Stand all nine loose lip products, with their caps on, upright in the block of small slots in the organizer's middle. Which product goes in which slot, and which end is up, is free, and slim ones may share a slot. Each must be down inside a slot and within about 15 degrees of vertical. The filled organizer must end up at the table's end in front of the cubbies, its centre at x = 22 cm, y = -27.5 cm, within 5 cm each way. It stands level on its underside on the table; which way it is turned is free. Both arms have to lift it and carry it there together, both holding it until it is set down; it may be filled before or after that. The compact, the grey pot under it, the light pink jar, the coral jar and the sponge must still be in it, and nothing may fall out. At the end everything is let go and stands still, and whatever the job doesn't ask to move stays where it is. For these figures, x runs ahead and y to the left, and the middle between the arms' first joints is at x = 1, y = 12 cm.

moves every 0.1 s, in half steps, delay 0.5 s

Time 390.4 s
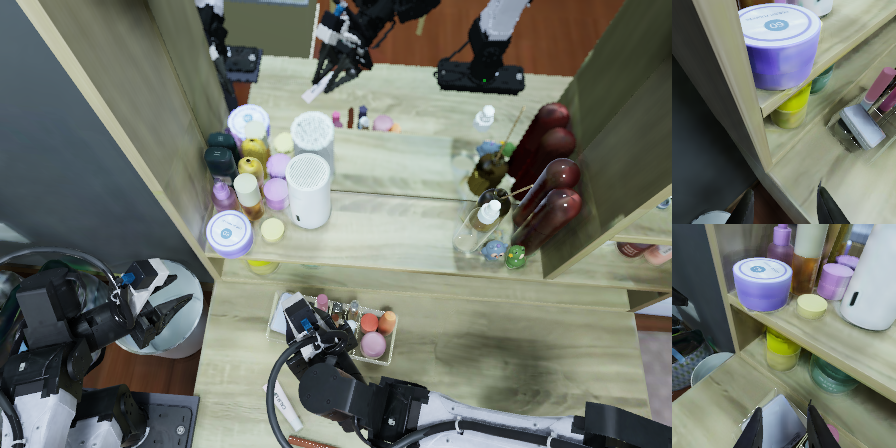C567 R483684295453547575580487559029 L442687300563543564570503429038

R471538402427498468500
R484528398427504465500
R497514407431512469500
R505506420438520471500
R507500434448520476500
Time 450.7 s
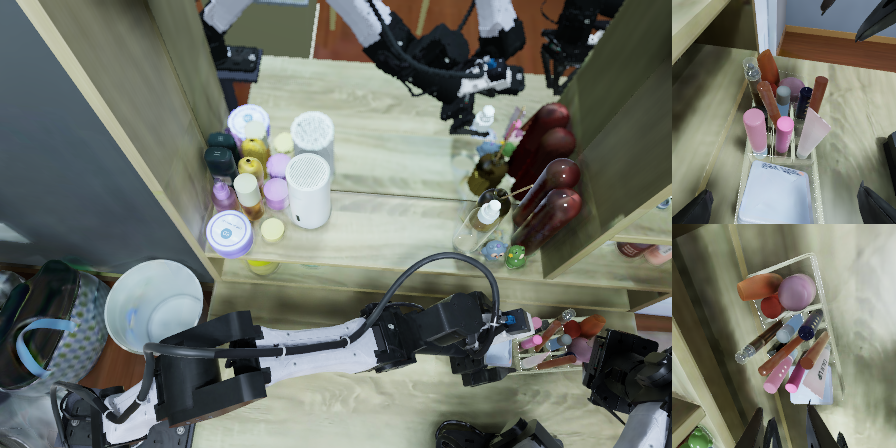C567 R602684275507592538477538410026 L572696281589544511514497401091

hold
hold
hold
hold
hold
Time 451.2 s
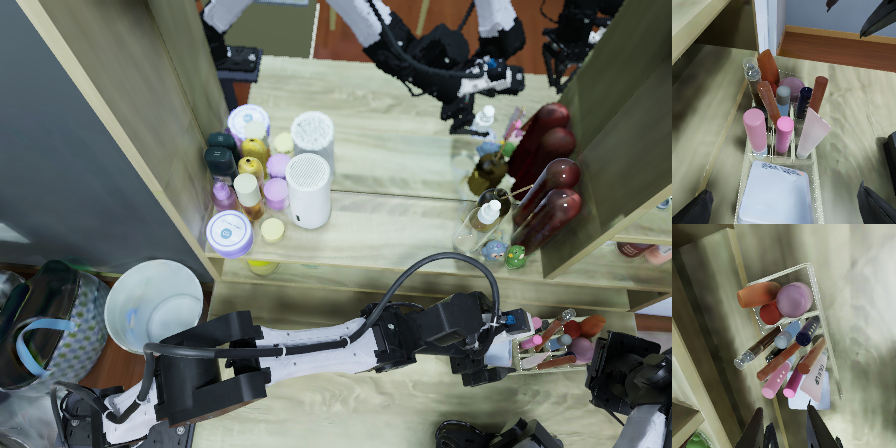C567 R603683274510593536478538410026 L572696281589544511514497401091

hold
hold
hold
hold
hold
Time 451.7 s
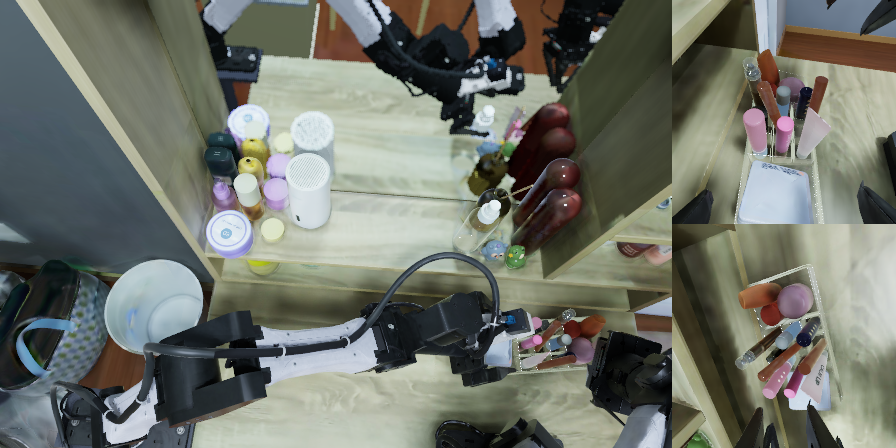C567 R603683274510593537478538410026 L572696281589544511514497401091

hold
hold
hold
hold
hold
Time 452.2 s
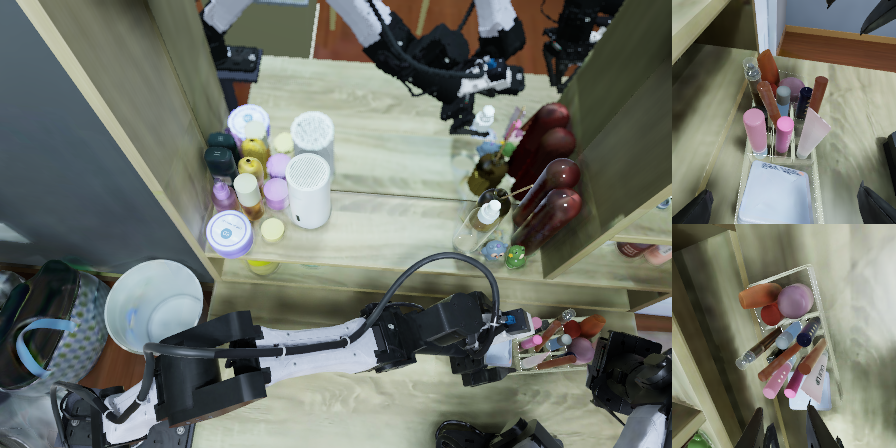C567 R603683274510593537478538410026 L572696281589544511514497401091

hold
hold
hold
hold
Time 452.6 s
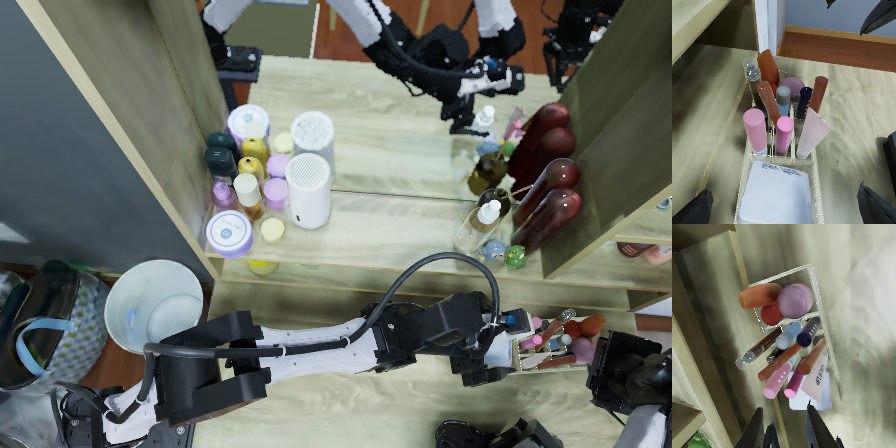C567 R603683274510593537477538410026 L572696281589544511514497401091

hold
hold
hold
hold
hold
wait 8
done
